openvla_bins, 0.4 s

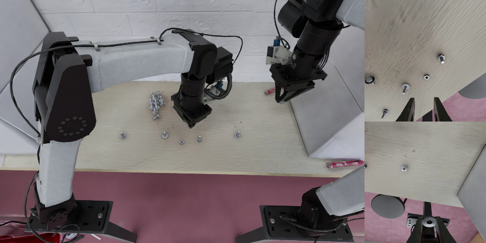R 261 -62 488, 3 60 80, 98 -18 10, 19. L 20 2 567, -3 58 81, 59 67 -45, 26. Camera 556, -2 -59 -81

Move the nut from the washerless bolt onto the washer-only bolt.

128 128 128 128 128 128 39 144 140 140 127 133 135 71
